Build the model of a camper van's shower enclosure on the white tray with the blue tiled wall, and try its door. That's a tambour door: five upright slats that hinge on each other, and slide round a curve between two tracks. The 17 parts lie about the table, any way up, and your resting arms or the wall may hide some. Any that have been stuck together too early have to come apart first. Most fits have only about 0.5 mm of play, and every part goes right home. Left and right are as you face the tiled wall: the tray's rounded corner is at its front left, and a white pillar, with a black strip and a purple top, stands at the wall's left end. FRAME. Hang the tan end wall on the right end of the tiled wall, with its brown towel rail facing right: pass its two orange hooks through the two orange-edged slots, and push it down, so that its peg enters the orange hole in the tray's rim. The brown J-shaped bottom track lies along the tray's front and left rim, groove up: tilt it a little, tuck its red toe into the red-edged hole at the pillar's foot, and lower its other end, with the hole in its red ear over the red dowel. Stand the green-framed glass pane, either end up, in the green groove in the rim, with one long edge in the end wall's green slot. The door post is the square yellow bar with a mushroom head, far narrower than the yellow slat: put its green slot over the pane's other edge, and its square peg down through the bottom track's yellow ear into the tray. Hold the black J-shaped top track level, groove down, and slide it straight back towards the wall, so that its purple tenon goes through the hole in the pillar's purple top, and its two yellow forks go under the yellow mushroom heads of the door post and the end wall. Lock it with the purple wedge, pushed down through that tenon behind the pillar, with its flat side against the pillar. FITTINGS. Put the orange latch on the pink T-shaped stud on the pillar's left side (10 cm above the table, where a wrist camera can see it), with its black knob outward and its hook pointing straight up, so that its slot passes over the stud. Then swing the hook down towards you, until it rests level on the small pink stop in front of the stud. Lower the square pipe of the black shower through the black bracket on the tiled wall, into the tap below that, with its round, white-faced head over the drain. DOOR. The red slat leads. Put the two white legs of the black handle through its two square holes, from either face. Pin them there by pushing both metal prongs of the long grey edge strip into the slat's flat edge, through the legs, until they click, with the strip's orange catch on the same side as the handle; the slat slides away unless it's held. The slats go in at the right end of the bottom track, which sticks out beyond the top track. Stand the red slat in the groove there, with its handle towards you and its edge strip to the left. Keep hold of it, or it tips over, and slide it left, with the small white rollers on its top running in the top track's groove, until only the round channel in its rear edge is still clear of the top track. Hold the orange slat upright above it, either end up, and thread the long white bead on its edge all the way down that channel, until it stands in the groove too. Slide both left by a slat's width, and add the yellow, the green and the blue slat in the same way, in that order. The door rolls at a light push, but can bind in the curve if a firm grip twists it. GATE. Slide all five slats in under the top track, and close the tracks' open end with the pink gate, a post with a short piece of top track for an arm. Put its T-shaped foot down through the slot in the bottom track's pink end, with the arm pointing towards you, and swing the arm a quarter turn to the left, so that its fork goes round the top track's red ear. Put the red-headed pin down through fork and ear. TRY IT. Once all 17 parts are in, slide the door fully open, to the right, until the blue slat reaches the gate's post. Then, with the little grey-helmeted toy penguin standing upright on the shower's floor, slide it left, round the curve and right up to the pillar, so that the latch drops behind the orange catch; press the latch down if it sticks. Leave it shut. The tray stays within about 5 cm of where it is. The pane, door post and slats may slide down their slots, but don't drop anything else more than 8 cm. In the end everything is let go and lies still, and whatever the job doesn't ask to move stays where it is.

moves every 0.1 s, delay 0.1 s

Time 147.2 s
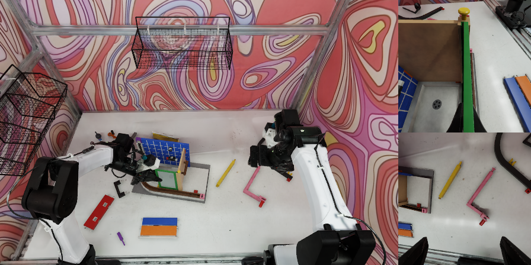C551 R553661347485594532599517496085 L462692349585551487485501401004

L491498506504500504497
L491497506505500504497
L492498506504499504497
L495499503503500503497
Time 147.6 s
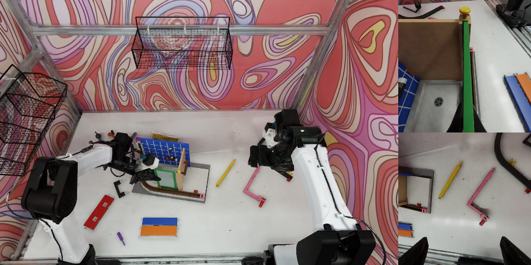C551 R553661347485594532599517496085 L460692350584553489485503401004

L498499501
L499497501
L500497501
L500497500
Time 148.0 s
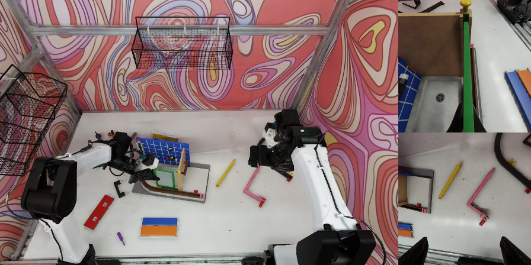C551 R553661347485594532599517496085 L460692350583554489484504401004

L500497500
L500497500
hold
hold
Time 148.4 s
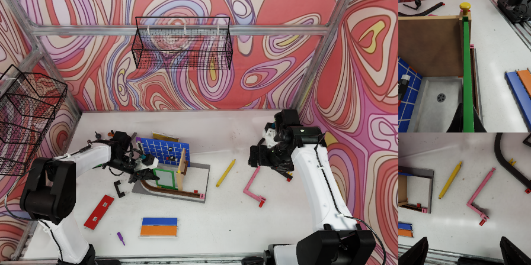C551 R553661347485594532599517496085 L460692350583554489484505401004

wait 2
L505499498
L509499496499501499497
L509498496
L508499496
L507498495
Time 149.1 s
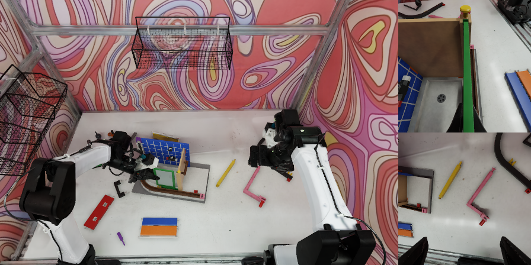C551 R553661347485594532599517496085 L460691350583554489484505401004

L506497495
L505499494
L505503492
L505506494
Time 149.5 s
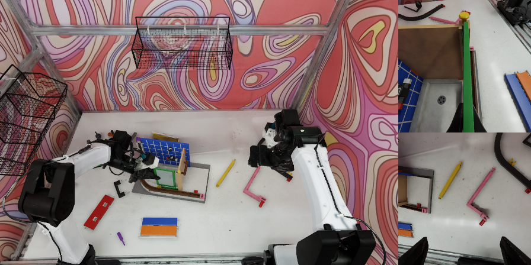C551 R553661347485594532599517496085 L461690350583554490485506401004

L506509495
L506507498
L506506499
L506504498497501499497
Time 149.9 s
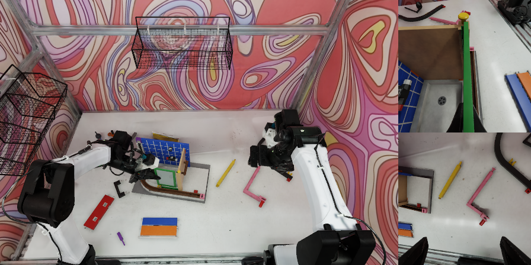C551 R553661347485594532599517496085 L461690350584554490485507401004

L506501498497501499497
L506501496497501498497
L506500494497500498497
L506503492497500498497
L506505490497501498497
L507506493497501498497
L508505498498501498497
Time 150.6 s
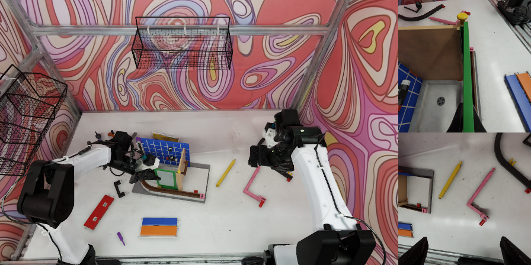C551 R553661347485594532599517496085 L462690349584554490485506401004

L508504499
L508506501497500496497
L507508502497500495497
L507507502497500495497
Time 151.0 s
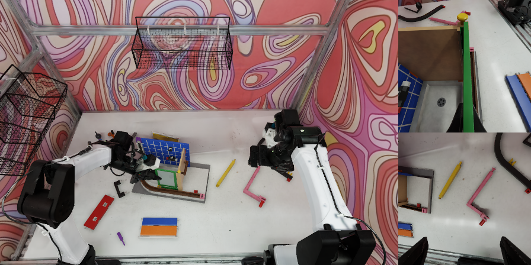C551 R553661347485594532599517496085 L462690350584554491485507401004

L507508500496500495497
L508508499496501496497
L508507498496501496497
L507508497495501496497
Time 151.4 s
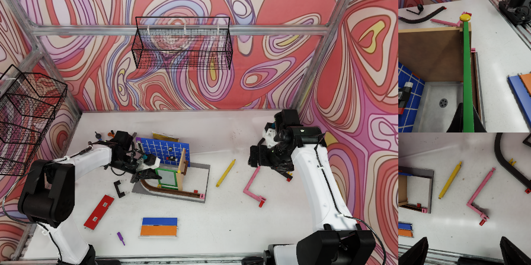C551 R553661347485594532599517496085 L462690350585553491485508401004

L506507498495500497497
L505507498496500497497
L504506499
L504505499
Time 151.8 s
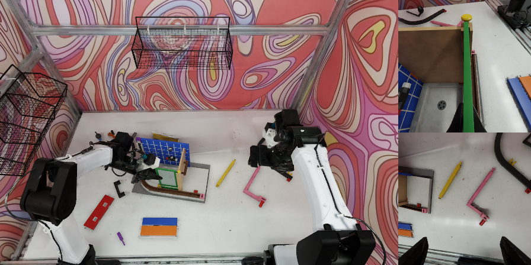C551 R553661347485594532599517496085 L463691350586550490486505401004

L504504498
L503503498
L503502497
L503501497
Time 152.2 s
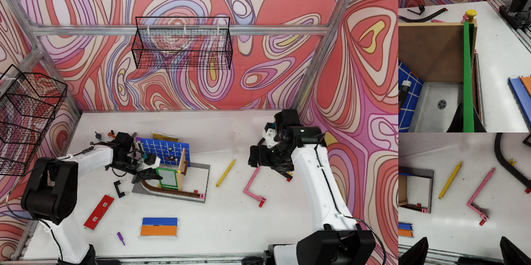C551 R553661347485594532599517496085 L463692351586550491486505401004

L503501496
L503500496
L503500496
L503500496
L503500496
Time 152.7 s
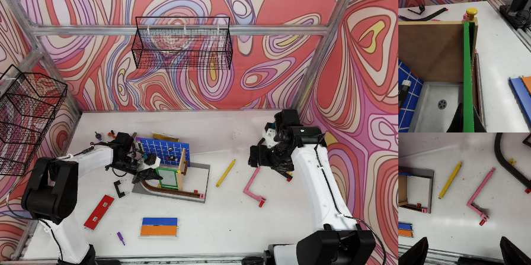C551 R553661347485594532599517496085 L463692351586550491486505401004

L503500496
L503500497
L500499497499501501497
L497498497500501502497
L494498498500501503497
L492497498500501505497
L489497499500501505497
L487497500500500505497
L487497503502500505497
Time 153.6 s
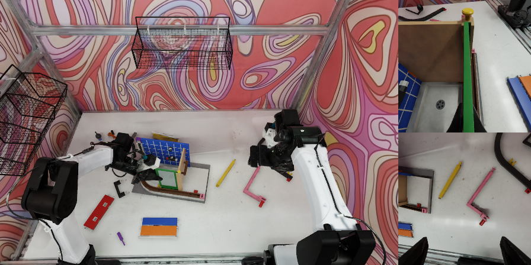C551 R553661347485594532599517496085 L462692349585551489485504401004

L487498505502499505497
L488497506502499504497
L489498507502498504497
L489498507502498504497
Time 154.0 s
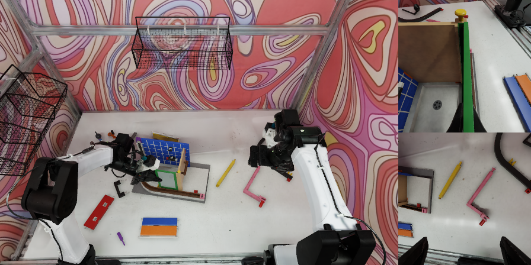C551 R553661347485594532599517496085 L462692348585551487483504401004

L490498507502498504497
L490498507502498504497
L491499506502498504497
L494501503501499503497
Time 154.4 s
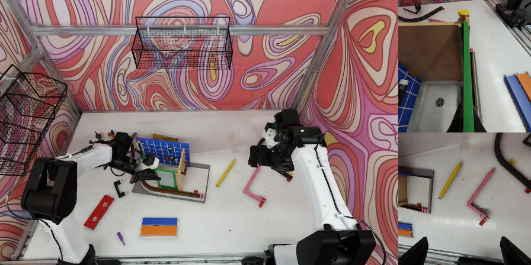C551 R553661347485594532599517496085 L460692350584553489485504401004

L497500500
hold
hold
L500498501
